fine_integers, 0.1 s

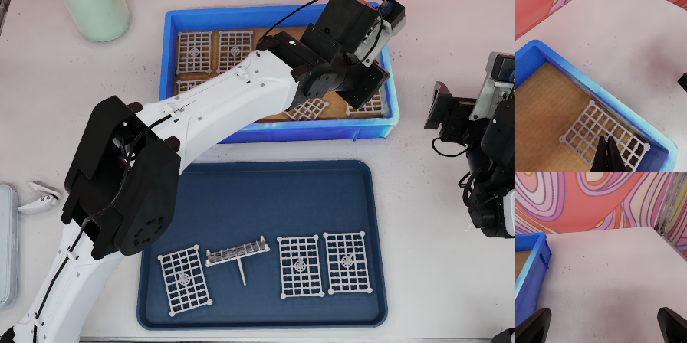R 418 -313 103, 95 -11 -30, -12 -99 -2, 96. L 451 -152 105, 46 -55 -70, -76 -64 0, 3. Camera -2 1 725, 41 3 -91, 1 -100 -3
41769,-31330,10334,24920,-1713,18215,9620,45114,-15207,10523,23840,-11096,10039,344

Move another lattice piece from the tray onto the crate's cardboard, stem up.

41776,-31334,10350,24911,-1712,18219,9620,45104,-15081,8957,23899,-11161,9995,0
